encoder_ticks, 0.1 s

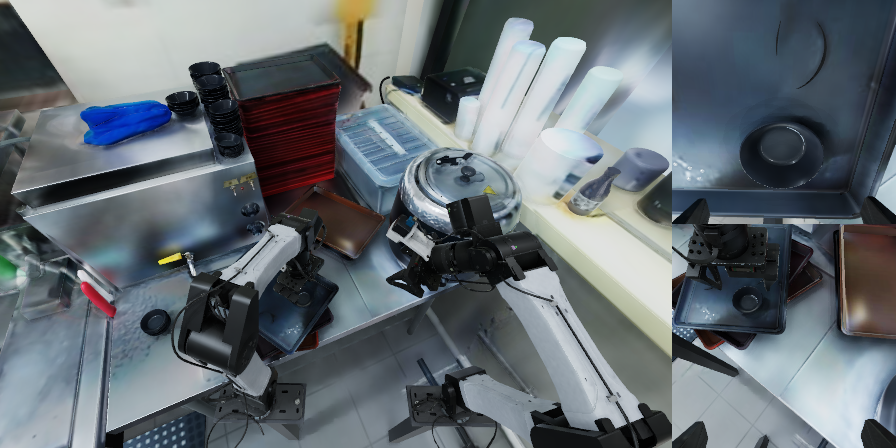R joints 16 63 75 -69 -30 -37, 219 -80 293, 32 62 -72, 89 -46 -1, 86. L joints -18 90 68 -69 0 -78, 255 148 119, -1 0 -100, 87 -50 0, 88. Camera -122 64 829, 65 -1 -76, 1 -100 2
2229,2770,2907,1267,1704,1625,86,1845,3067,2824,1264,2053,1160,88

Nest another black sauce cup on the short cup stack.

2229,2770,2907,1267,1704,1625,87,1842,3076,2767,1328,2053,1156,88
